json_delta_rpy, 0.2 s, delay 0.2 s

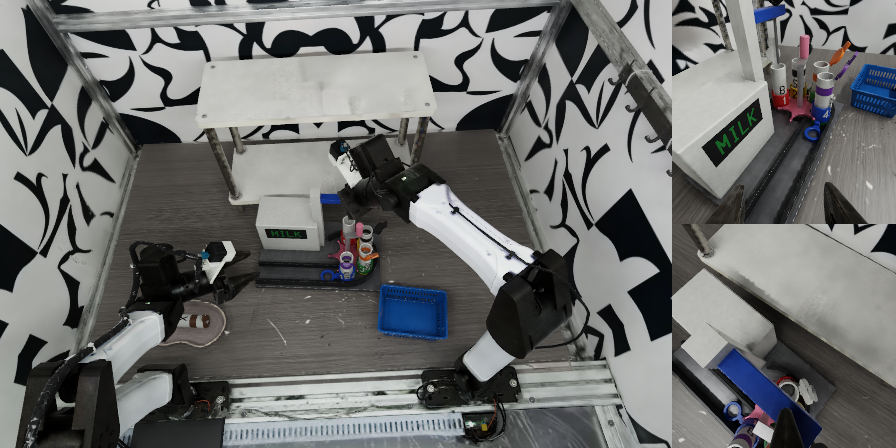R 361 -71 231, 52 35 -78, 57 -82 1, 0. L 249 154 145, 43 -86 -26, -90 -43 -5, 53. Camera -144 -34 933, 53 -1 -85, -5 -100 -2

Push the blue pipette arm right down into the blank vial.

{"right": {"position": {"x": -1.4, "y": -0.6, "z": -7.8}, "rotation": {"roll": -0.5, "pitch": 0.5, "yaw": 0.0}}, "left": {"grip": 0.56}}
